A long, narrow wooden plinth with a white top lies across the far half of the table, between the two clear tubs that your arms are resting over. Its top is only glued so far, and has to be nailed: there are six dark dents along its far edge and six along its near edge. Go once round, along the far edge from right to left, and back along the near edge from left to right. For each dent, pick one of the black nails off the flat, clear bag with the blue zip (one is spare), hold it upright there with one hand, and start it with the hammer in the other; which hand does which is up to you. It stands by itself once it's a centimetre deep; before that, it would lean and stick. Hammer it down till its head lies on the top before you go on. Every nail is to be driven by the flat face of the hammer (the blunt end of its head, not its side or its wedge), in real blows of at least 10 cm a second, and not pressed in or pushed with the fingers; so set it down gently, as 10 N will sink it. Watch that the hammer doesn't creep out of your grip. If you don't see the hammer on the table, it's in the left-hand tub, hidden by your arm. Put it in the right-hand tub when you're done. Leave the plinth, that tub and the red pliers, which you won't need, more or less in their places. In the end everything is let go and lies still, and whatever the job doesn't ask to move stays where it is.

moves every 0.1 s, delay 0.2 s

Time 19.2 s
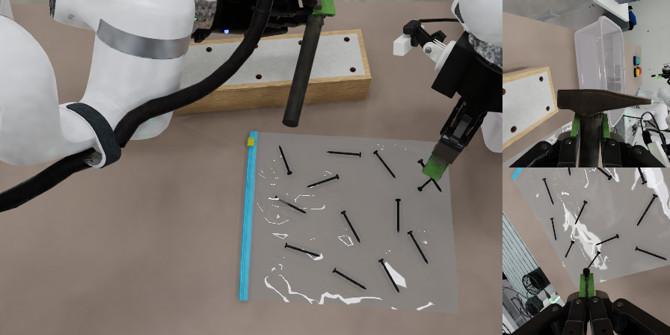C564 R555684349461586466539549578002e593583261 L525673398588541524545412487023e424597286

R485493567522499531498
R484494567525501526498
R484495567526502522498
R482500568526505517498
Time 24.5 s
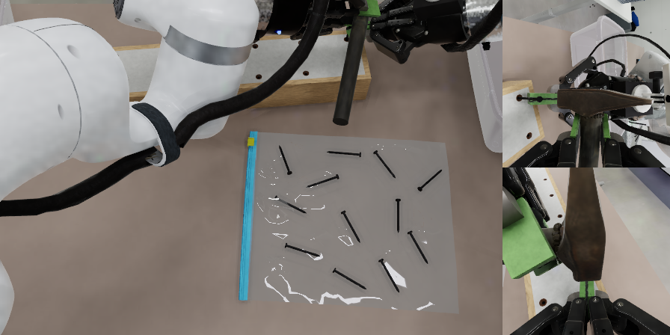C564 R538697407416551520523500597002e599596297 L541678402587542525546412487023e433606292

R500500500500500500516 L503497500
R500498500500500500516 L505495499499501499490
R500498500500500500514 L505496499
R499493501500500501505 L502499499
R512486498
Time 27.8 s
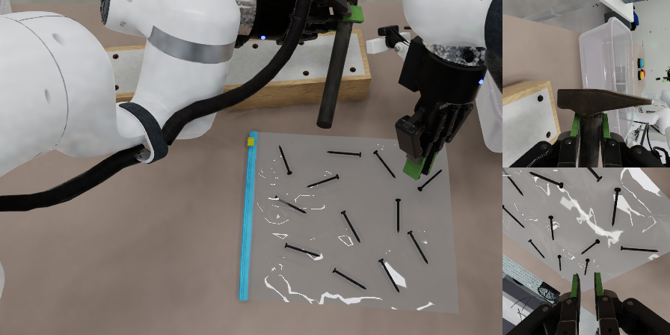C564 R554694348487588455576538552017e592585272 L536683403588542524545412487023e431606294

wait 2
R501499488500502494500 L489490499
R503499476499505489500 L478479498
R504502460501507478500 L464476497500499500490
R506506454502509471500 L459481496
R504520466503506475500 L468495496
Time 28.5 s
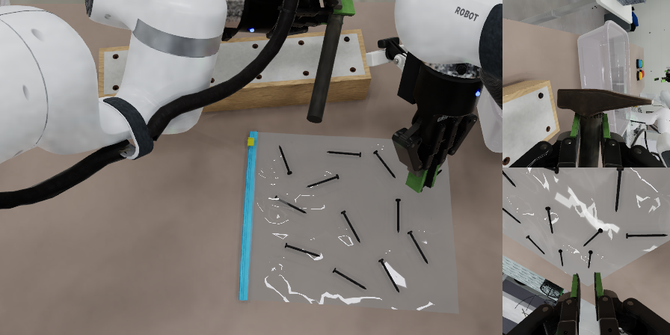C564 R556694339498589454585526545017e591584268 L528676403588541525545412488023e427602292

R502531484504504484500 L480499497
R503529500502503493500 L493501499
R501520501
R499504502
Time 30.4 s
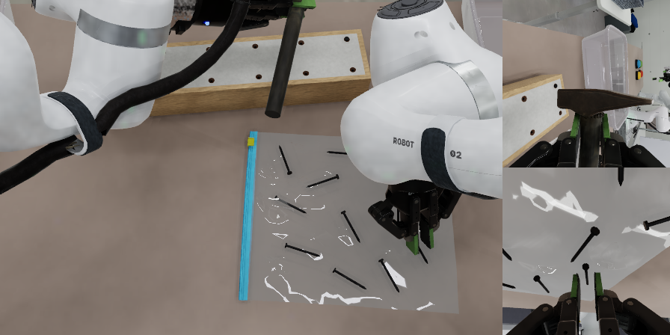C564 R557713329518588457592500540017e589584269 L519674402588542525545412488023e421597289

R500502500500500500483
R500501500500500500486
R500501500500500500495
hold
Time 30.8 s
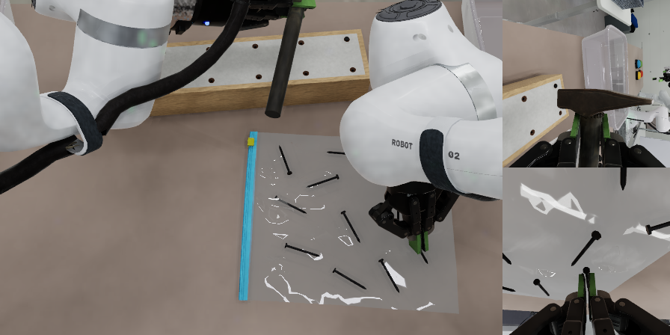C564 R557713328518588457592500540002e589584269 L519674402588542525545412488023e421597289

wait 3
R500487500
R500472500
R498448504499495512498
R494436508497491524498
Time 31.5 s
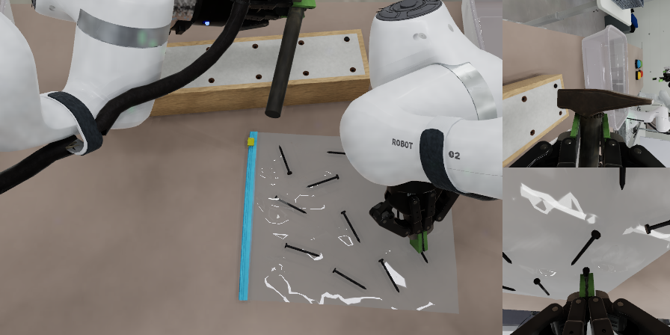C564 R557709329519588457592500540002e590584266 L519674402588542525545412488023e421597289

R490445526498490533498
R484460540500488535498
R476479552505488537498
R476485553509488537498
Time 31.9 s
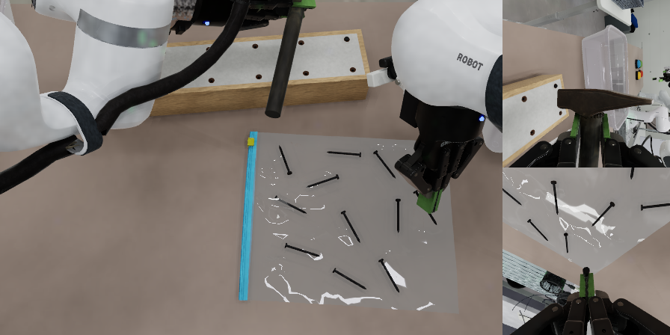C564 R553688339487590458577536553002e593583260 L519674402588542525545412488023e421597289

R476488554515489536498
R476489553519490535498
R475491555524493532498
R475493556527495530498
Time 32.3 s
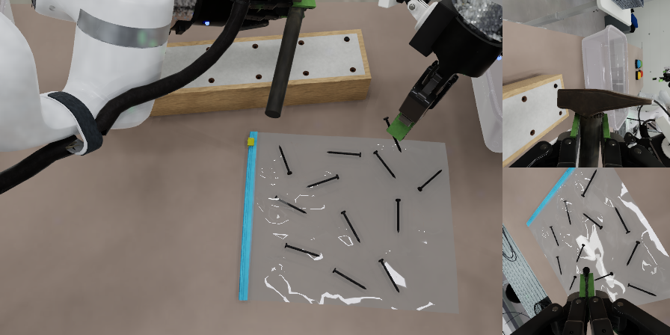C564 R544683362448580471541553574002e595584271 L519674402588542525545412488023e421597289

R474495558530497525498
R473496559530499521498
R472500559529501516498
R470503558528502513498
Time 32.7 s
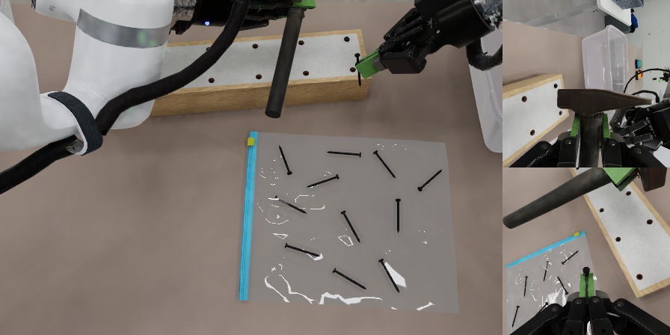C564 R535682387423564499522528594002e595588281 L519674402588542525545412488023e421597289

R470513543520503508498 L493501489
R471520528513503505498 L485501479
R479515512506501502498 L484504477
R486508507503500502498 L488506484
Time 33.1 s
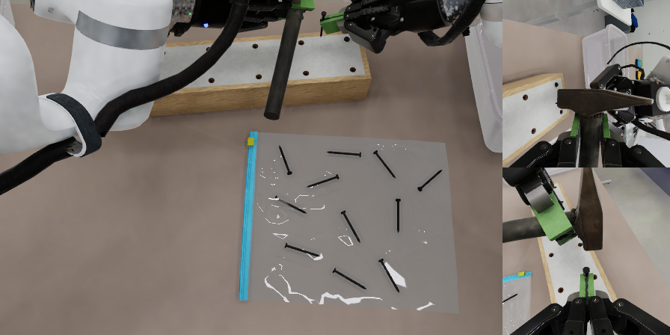C564 R524689404417552519523502597002e592593291 L517675399587542524546412488023e420596288

R495499503 L497507495
R497496502 L499504498
R498494501
R498494501
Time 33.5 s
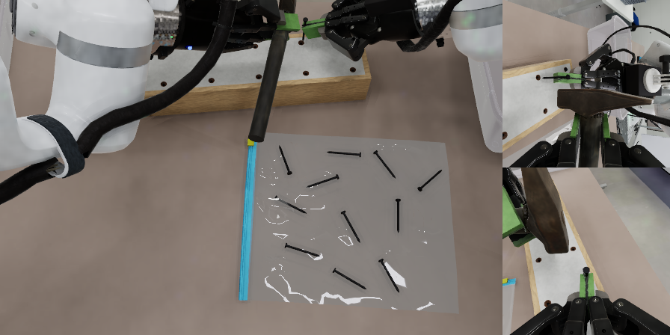C564 R521693406416551520523500597002e591595295 L514677395587542525546412488023e418593285

R498494501
R499496500
R500497500
hold
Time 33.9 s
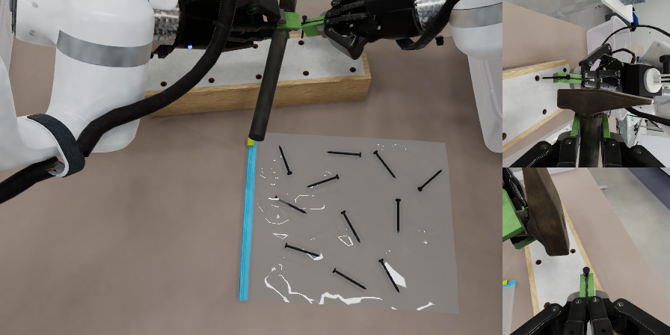C564 R520692406416550520523500597002e591595295 L514677395587542525546412488023e417593285

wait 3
R500503500 L504497502
R500507500 L508495505499501501490
R499509500 L519496510
R499510501 L527499514
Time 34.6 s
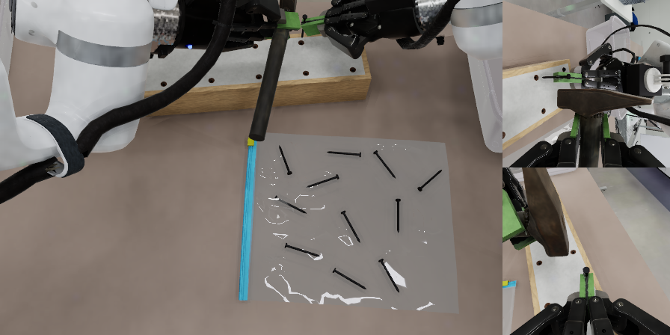C564 R520692406416550520523500597002e591595295 L515675395588542524545412488023e419594286

R500507502 L524505513
R500505502 L516506510
R500503502 L504503506
R499503501 L501500503
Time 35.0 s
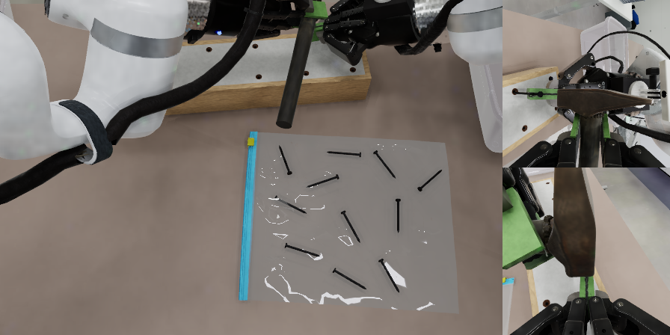C564 R520695406416550520523500597002e591596296 L523676399587543523546412488023e422597289

R499503501
R499503501
R500502501
R500502501
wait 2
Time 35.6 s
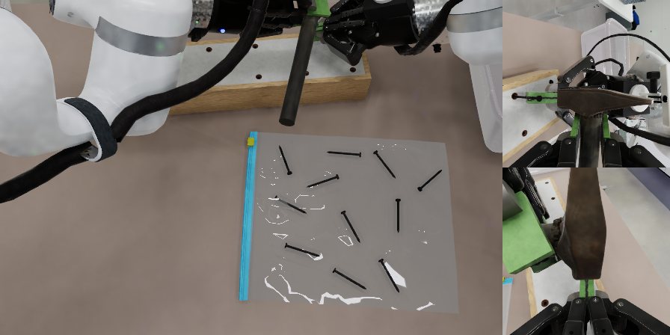C564 R520696406416550520523500597002e591596297 L524676400587543523546412488023e423598290

hold
R500501500 L492516503
R500502500 L484531505
R500503500 L495512502
R500504500 L512480497
L514478495
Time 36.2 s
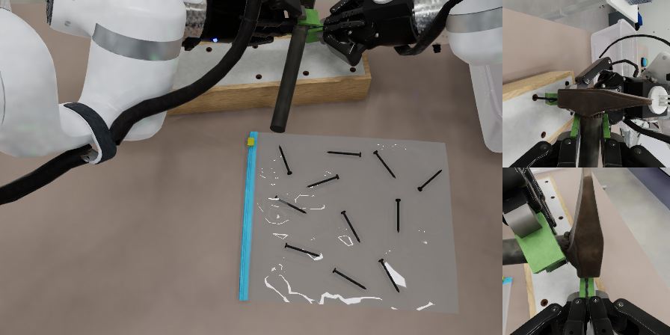C564 R520696406416550520523500597002e591597297 L520683401588542523546412488023e423599291

L505492497
L487522503
R500502500 L481532506
R500503500 L497507500
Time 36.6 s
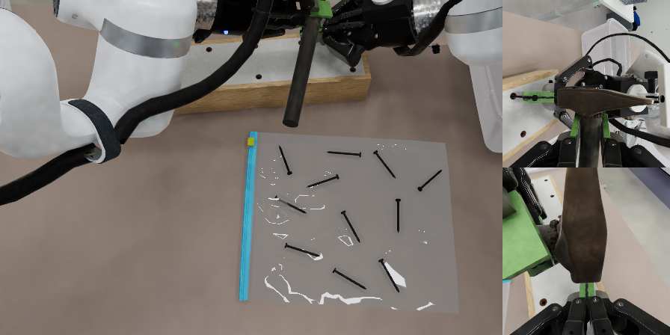C564 R520696406416550520523500597002e591597297 L523680400587543524547412488023e423599290

R500503500 L514480495
L515478494
L506491498
L496505501
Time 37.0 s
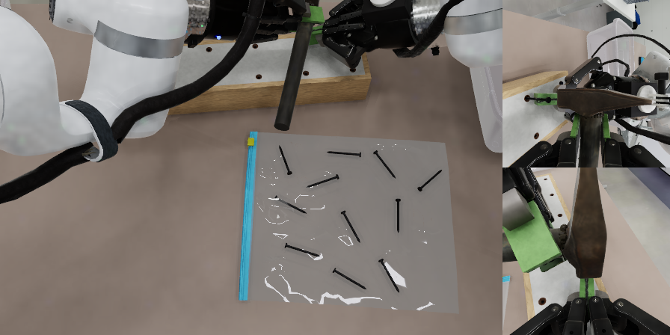C564 R520697406416550520523500597002e591597298 L525677400588542524546412488023e423599291

hold
L502496499
L501498499
hold
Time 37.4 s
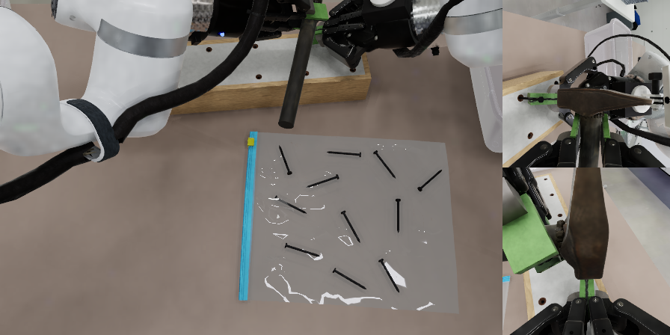C564 R520697406416550520523500597002e591597298 L524678400587543523546412488023e423599291

hold
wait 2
R500499500500500500516 L502497499
R500498500500500500516 L505495498
R500498500500500500514 L504496499
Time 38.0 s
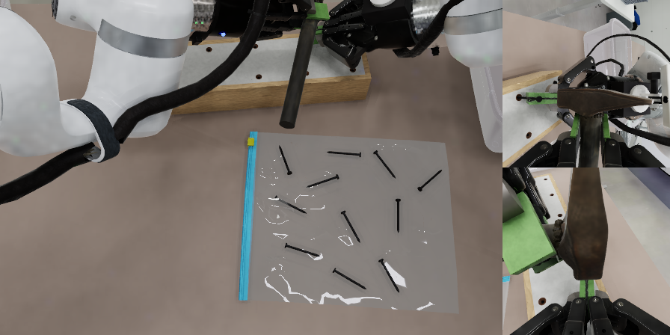C564 R520697406416550520523500597003e591597298 L524678400587543523546412488023e423599290

R499495501500500500505
R511488498
R524481495
R538480481497492490500
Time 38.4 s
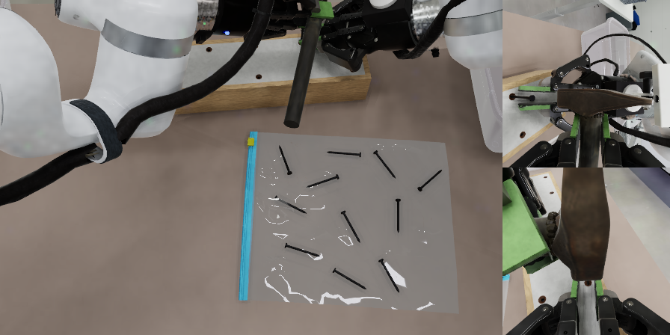C564 R521698406416551520523500597017e592596296 L525677400587543524546412488023e423599290

R542486470494484480500
R532495466494481472500 L492518502
R523501466495482472500 L483535504
R520507466497483470500 L494516501
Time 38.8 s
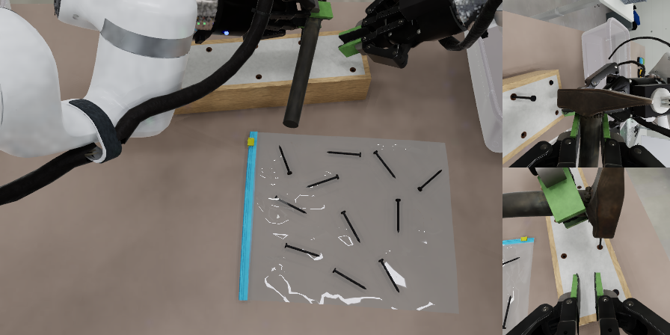C564 R537692396429570503505501600017e593592289 L524679400587543524546412488023e423599290

R521502469500484470500 L513481497
R522497471503485471500 L508494497
R521499470504485471500 L489528501
R522501471507485472500 L489525503
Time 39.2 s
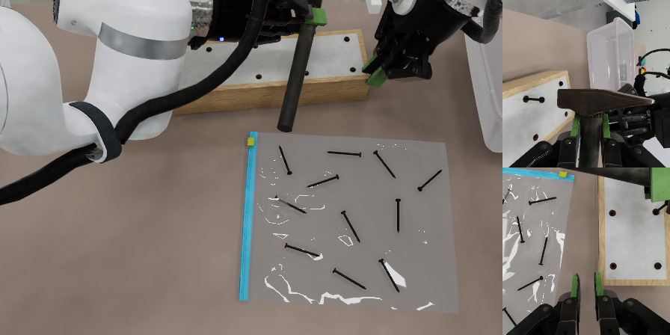C564 R545694383466593489481505598017e591588281 L526679399588542524546412488023e423600292

R521499472509485473500 L511483499
R522499471512485475500 L508491497
R522500470514484476500 L490528500
R523505469516483478500 L491527503
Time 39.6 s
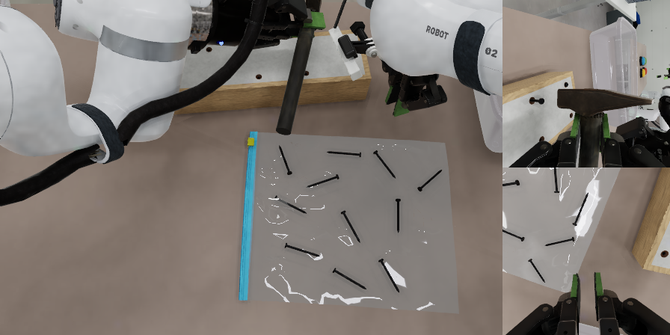C564 R553694371506600496460506592017e591584269 L526681399588542524546412488023e424601293

R524507467517483480500 L516484499
R521516473515485484500 L523471493
R517524478513487488500 L509492494
R510523490508493494500 L479529506
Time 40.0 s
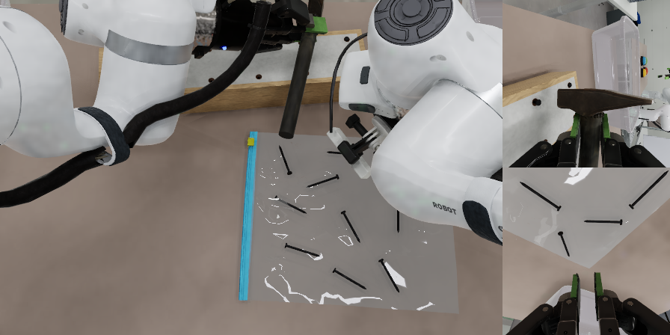C564 R562698358533592522439502579017e593582255 L528682399588542524546412488023e424602294

R507517495503499499500 L469540510
R503503501 L480509504
L495472498
R500500500 L500500500500500500490
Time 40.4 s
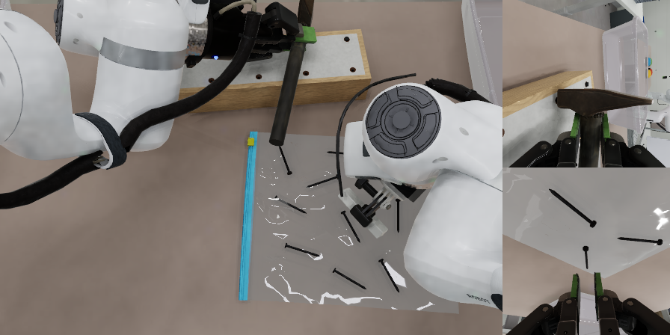C564 R565706354535589530435501576017e593582251 L520692401588542523546412488023e424603295

R500500500 L500500500500500500490
L500520501
L504495502
L499495499
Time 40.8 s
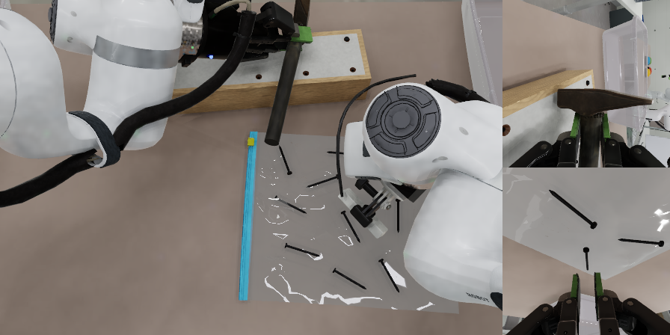C564 R565706354535589530435501576017e593582251 L520692402588543522546412488023e423602295

L498503498
L499502499
hold
hold
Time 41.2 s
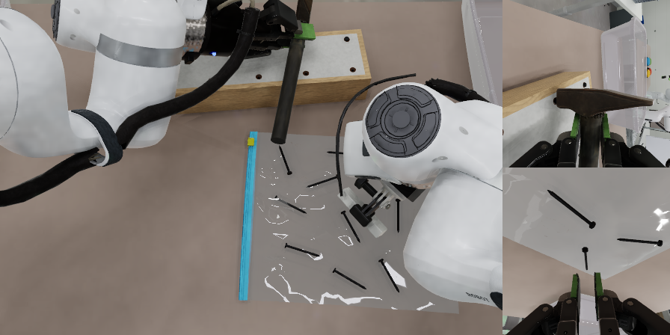C564 R565706354535589530435501576017e593582251 L520691402587543523546412488023e424602295

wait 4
R500499500 L497485499
R500498501 L495469498501500499490
L495474498
L497493498
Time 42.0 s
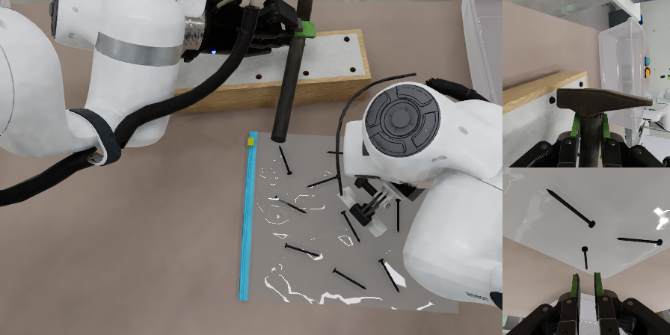C564 R565705355536589530435501576017e593582251 L519682401588542524545412487023e423601294

L500510500
L501504502
L501496502
hold
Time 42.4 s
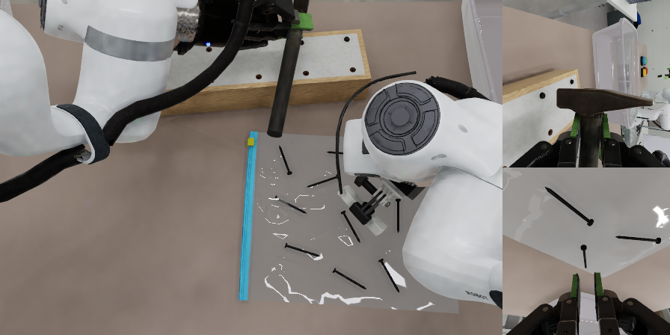C564 R565705355536589530435501576017e593582251 L519683401588542523546412487023e421599292

L499502499
hold
hold
hold
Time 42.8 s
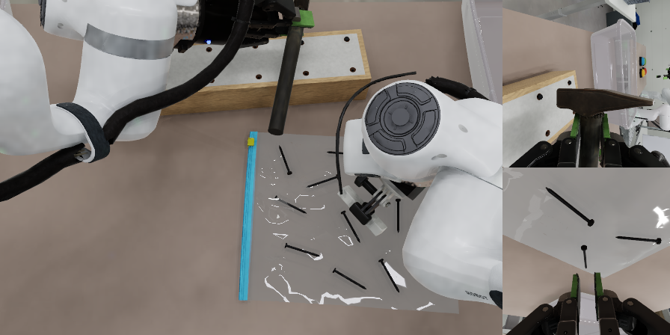C564 R565705355535589530435501576017e593582252 L519683401588542523545412488023e420598292

R502509500 L489490500
R504517501 L478480499
R502521502 L464476497498501500490
R499517503 L459481495
R498509502 L468494496
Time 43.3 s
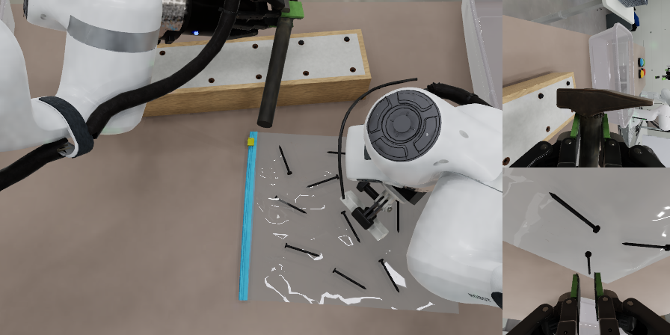C564 R566711354535589529435501576017e592582254 L509675401588542523546412488023e417596289

R499505502 L480499497
R499503502501499500483 L495502497
R499502502501499500483
R499502501500500500486
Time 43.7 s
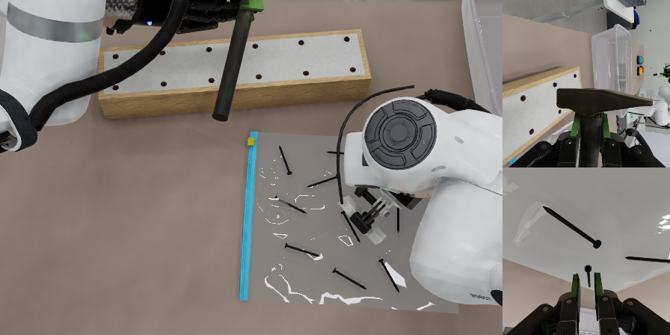C564 R566713355535589530435501576014e592582257 L502675400588543522546412489023e412593286

R500502501500500500495
R499501501
hold
hold
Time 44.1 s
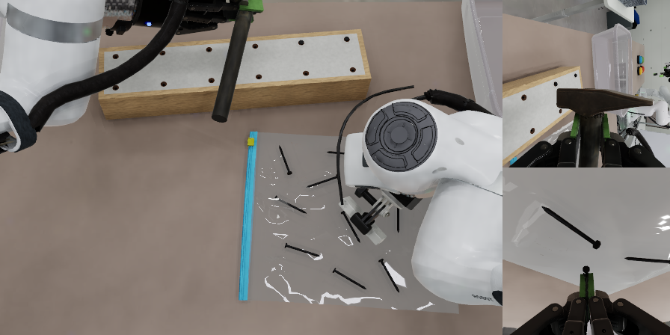C564 R566713355535589530434500575002e592582254 L502674400588542522546412489023e412593286

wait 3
R500486500
R500470499
R495445503494508508498
R490433504489515515498
R472444521484517524498
R459462531483518527498
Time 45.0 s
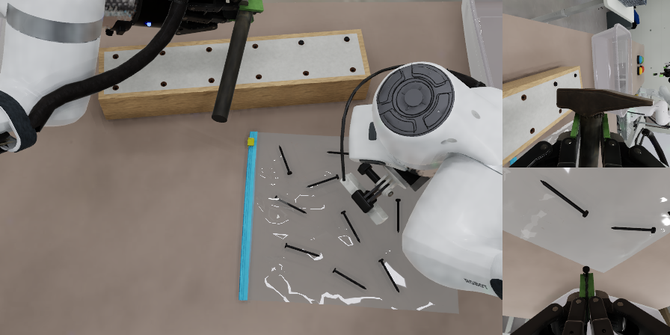C564 R564695357528594521444498583002e594582253 L502674400588542522546412489023e412593286

R449483539484518531498
R450486541486518533498
R450487538490518536498
R451489537491517537498
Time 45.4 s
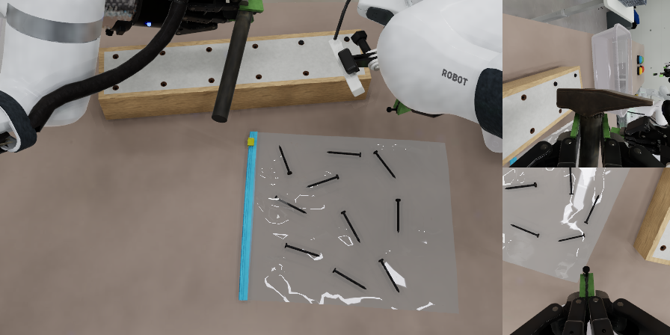C564 R546685372487599498471498596002e593583265 L502674400588542522546412489023e412593286

R450493540495517537498
R447495543498518537498
R445498543501519535498
R443501543502519533498
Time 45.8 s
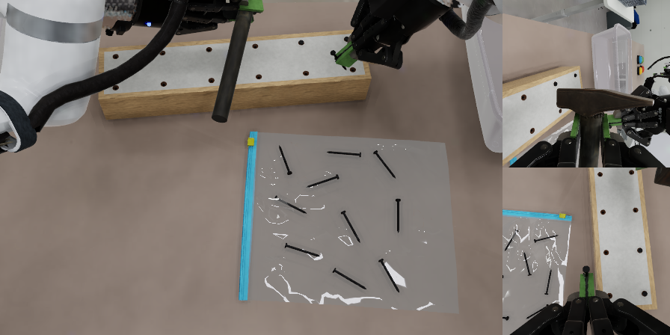C564 R526683389438579501500499600002e589588280 L502674400588542522546412489023e412593286

R452512533503515524498 L492500489
R460519523503510516498 L485501479
R475515511502504507498 L484504478
R484507506502501503498 L490507486
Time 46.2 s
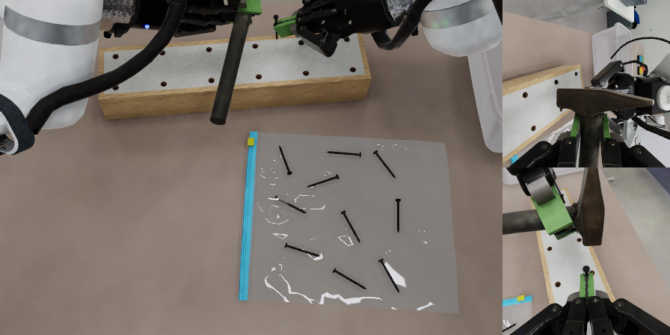C564 R507690403417553518522501597002e585594292 L499675397588543522546412489023e411592285

R494499502 L497507497
R496496500 L499503500
R498495500 L500498501
R498495500
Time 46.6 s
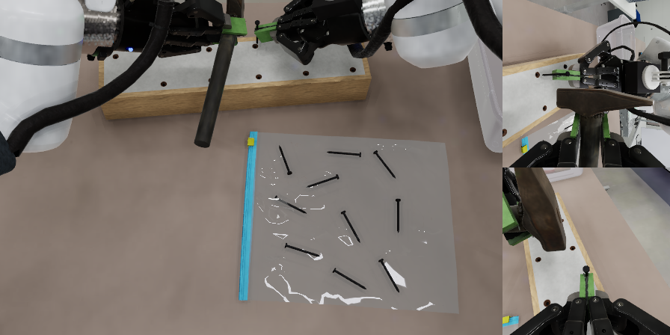C564 R503693404416551520523501597002e583597296 L496677393588543522546412489023e409590281

R498495500
R498495500
R499496500
R499498500
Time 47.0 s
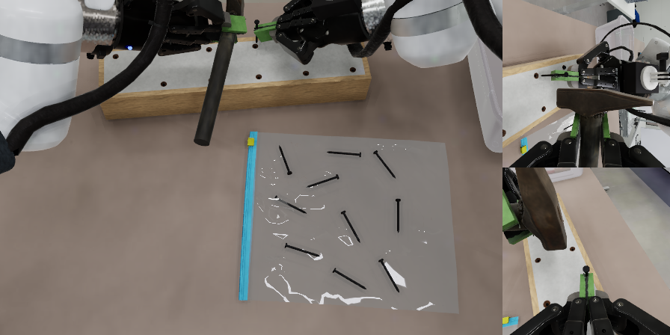C564 R503693405416551520523501597002e583597296 L496676393588542522545412488023e409590281

R500499500
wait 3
R499503499 L504498503499502499490
R500506499 L509496505499503499490
R500508500 L518497510
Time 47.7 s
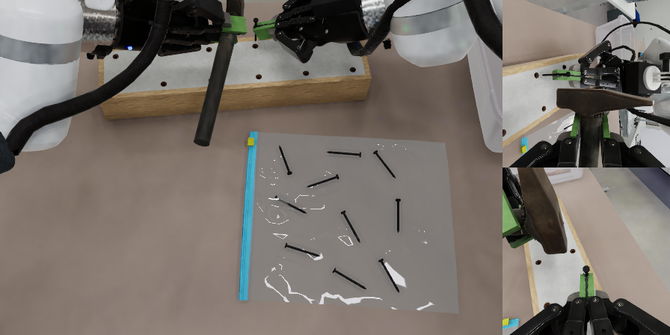C564 R503692404416551520523500597002e583597296 L497676393588542521545411489023e410590282

R500509502 L525499512
R499507502 L524502511
R499505502 L516504511
R500503501 L504503506
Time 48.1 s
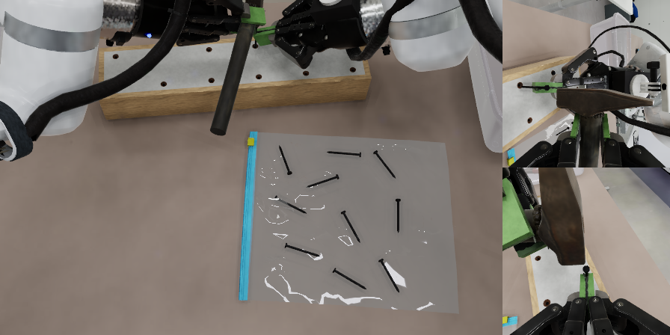C564 R503695404416550520523500597002e583598296 L505676397589542519545411488023e412592286

R500503501 L500501502
R500503501
R500503501
R500503500
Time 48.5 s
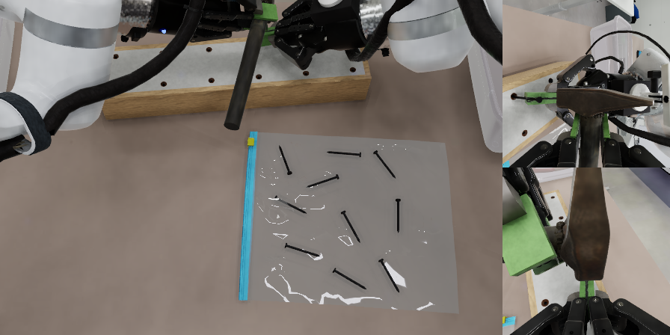C564 R503696404416550520523500597002e583598297 L506677398589542519545411488023e414594288

R500503500
R500502500
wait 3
L492514502
R500502500 L484529504
R500503500 L495512502
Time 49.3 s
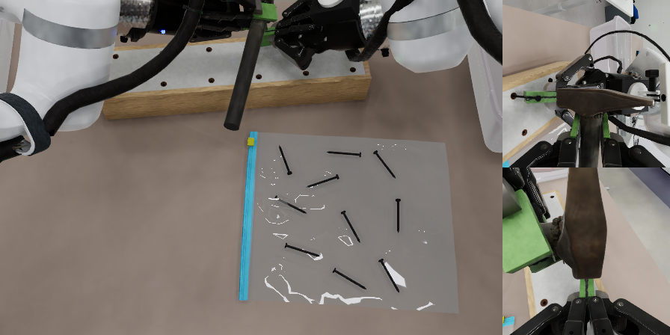C564 R503696404416550520523500597002e583598297 L506678398589542520545411488023e414594288

R500504500 L513481498
L516478497
L507492497
R500502500 L488523504
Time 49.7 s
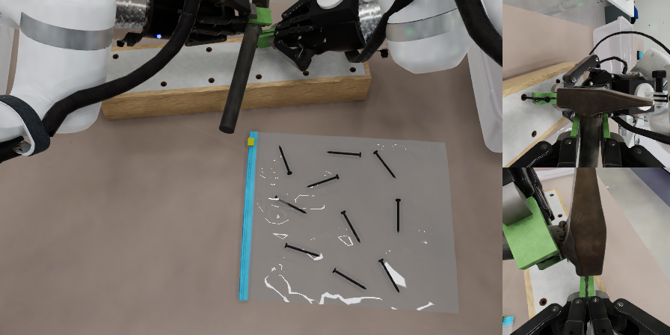C564 R503697404416551520523500597002e583599298 L508675398589541520544411488023e414595289

R500503500 L481533506
R500503500 L497508502
R500504500 L513480497
L515478496
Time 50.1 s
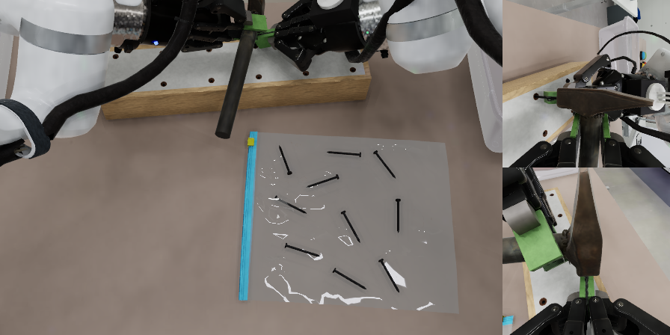C564 R503698404416551520523500597002e583599298 L503684399589541519544411488023e414595289

L505493498
L496509501
L499503502
L502497501
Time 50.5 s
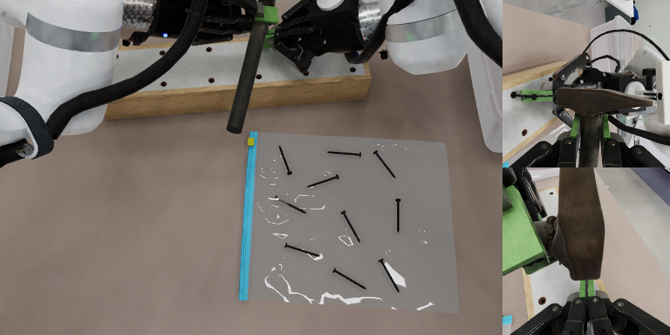C564 R503698404416551520523500597002e583599298 L506679398589542520545411488023e414594288

hold
hold
hold
hold
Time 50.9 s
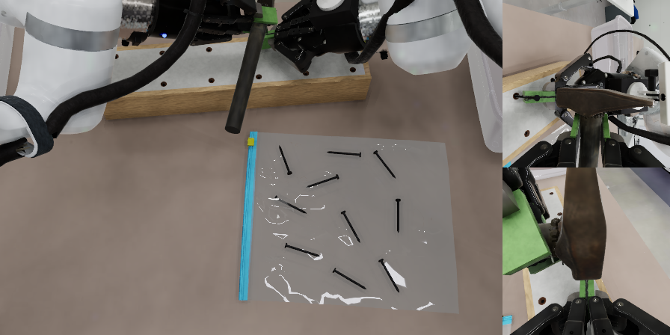C564 R503698404416551520523500597002e583599298 L506678398589542519544411488023e414594288

hold
R500499500500500500516 L503497500500501499490
R500498500500500500516 L505495499
R500498500500500500514 L503496499
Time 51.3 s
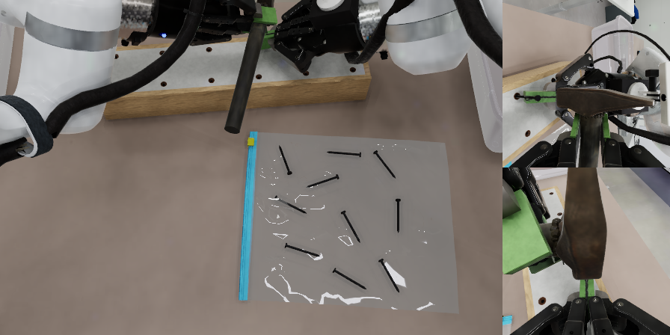C564 R503698404416551520523500597008e582599298 L507678398589541519544411488023e414594288

R500495501501500500505
R513487498
R526480494
R539479473489498498500
